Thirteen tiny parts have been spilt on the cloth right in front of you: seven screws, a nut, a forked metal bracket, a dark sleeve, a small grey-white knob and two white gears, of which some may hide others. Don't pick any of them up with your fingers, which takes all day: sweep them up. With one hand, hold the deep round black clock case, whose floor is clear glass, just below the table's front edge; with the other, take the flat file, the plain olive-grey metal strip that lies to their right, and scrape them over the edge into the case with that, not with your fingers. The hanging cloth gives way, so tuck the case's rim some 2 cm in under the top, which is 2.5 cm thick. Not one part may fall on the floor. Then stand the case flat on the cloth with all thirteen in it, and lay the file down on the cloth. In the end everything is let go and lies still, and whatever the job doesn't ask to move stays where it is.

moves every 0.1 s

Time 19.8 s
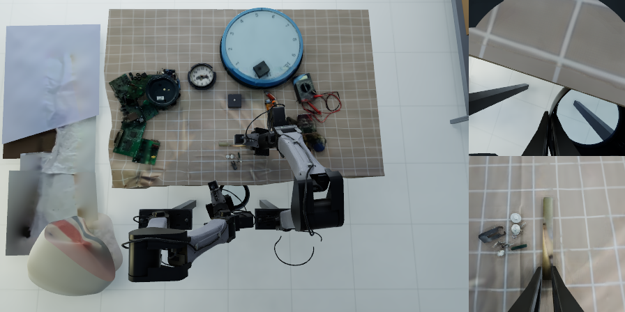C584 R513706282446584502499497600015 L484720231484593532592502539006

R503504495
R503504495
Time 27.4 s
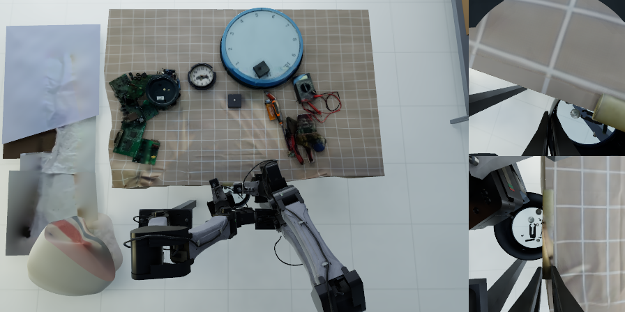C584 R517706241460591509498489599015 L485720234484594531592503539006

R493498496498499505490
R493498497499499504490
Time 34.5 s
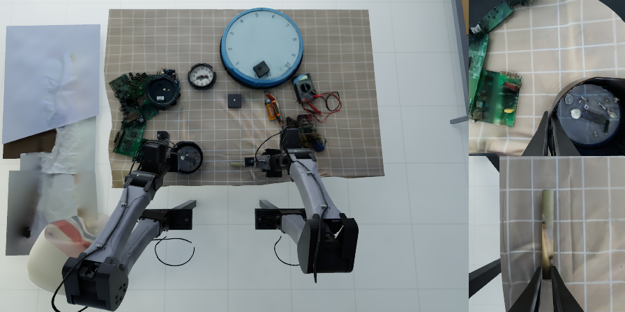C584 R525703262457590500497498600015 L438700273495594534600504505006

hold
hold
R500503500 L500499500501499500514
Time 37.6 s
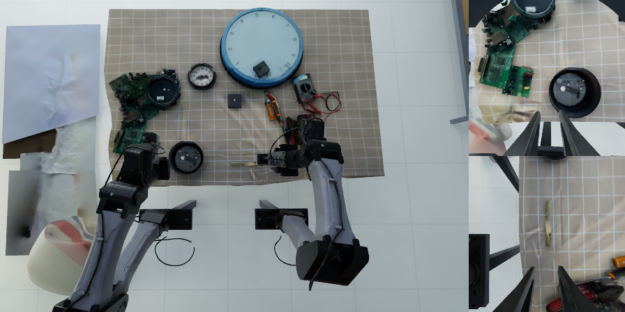C584 R534684263456590500496498600036 L438675266497594535600501506031

R500499498 L499498498
L498500498
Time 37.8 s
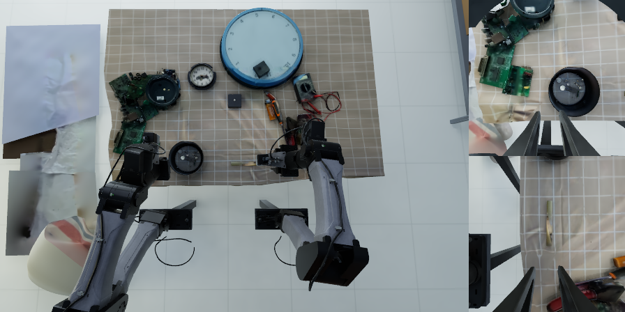C584 R534683262456590500496499600036 L438675266497594534600501505031

L498500499
L498500501
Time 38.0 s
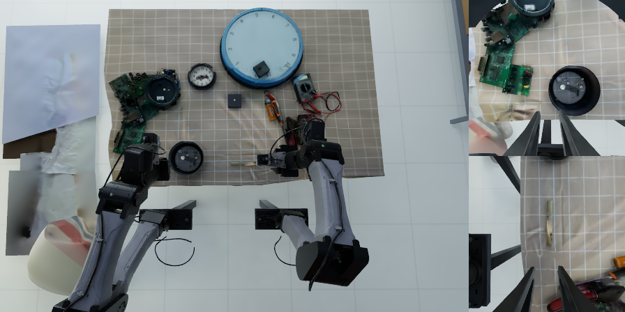C584 R534683262456590500496499600036 L438675266497594533600502505031

L498500501
L499500501
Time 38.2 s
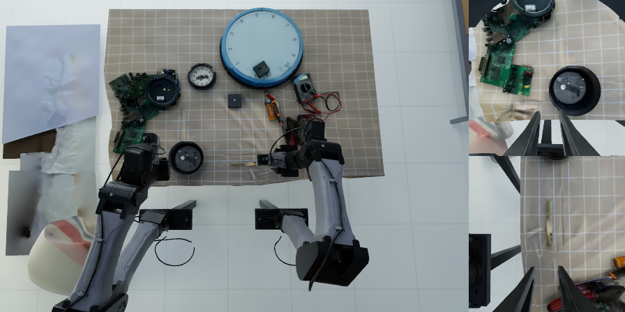C584 R534683262456590500496499600036 L438675266496594533600502505031

hold
hold
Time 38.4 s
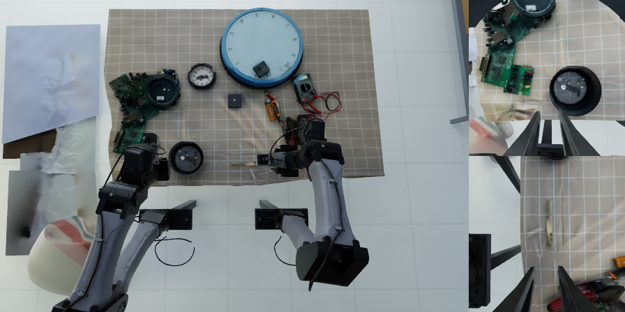C584 R534683262456590500496499600036 L438675266496594533600502506031

hold
hold
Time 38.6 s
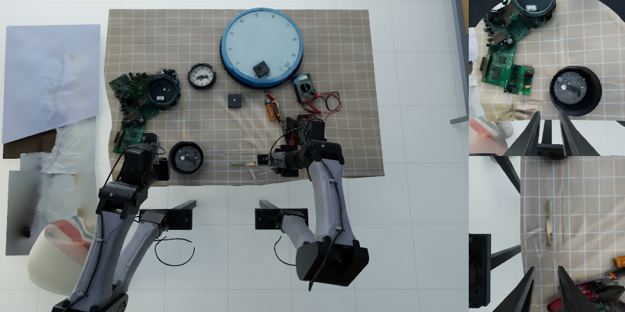C584 R534683262456590500496499600036 L438675266496594534600503506031

hold
hold
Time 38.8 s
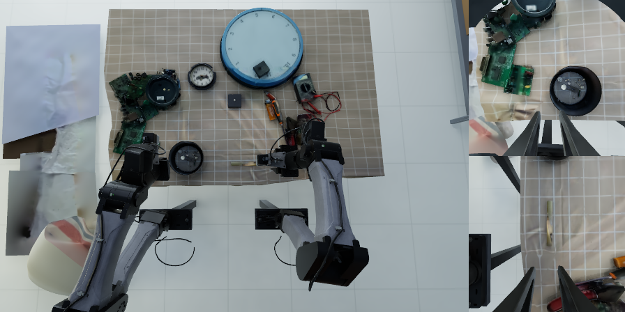C584 R534683262456590500496499600036 L438675266496594534600503506031

hold
hold
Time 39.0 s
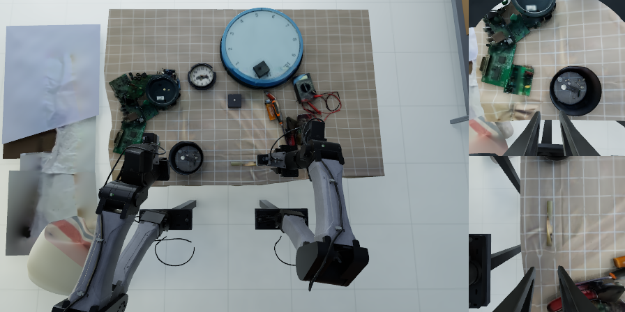C584 R534683262456590500496499600036 L438675266496594534600502506031

hold
hold
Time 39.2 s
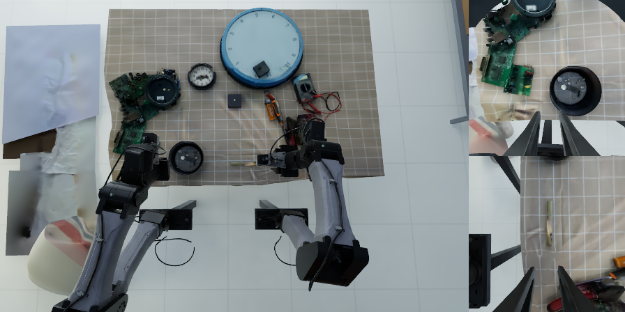C584 R534683262456590500496499600036 L438675266496594534600502506031

hold
hold
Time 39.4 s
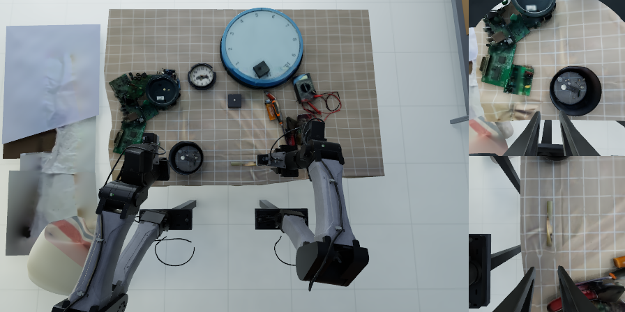C584 R534683262456590500496499600036 L438675266496594534600502506031

hold
hold
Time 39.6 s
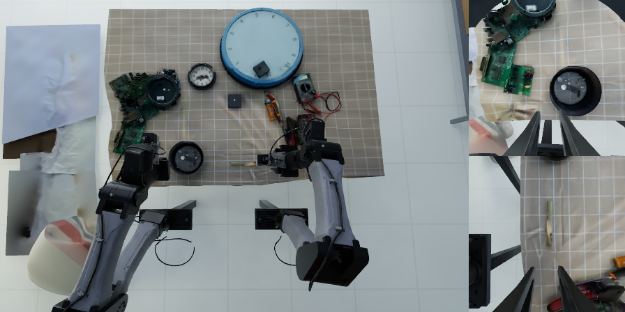C584 R534683262456590500496499600036 L438675266496594534600502506031

done
